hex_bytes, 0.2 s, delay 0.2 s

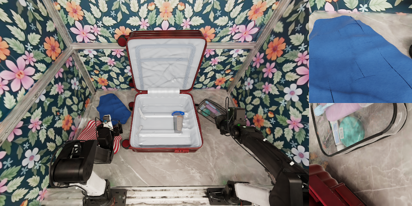R 372 674 410, -2 73 68, 29 65 -70, 0. L -275 717 426, -17 27 95, 99 4 16, 94. Camera 805, 0 77 63, 100 0 0

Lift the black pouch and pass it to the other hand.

81E8B888687A8698C4FFF800800800800800800000
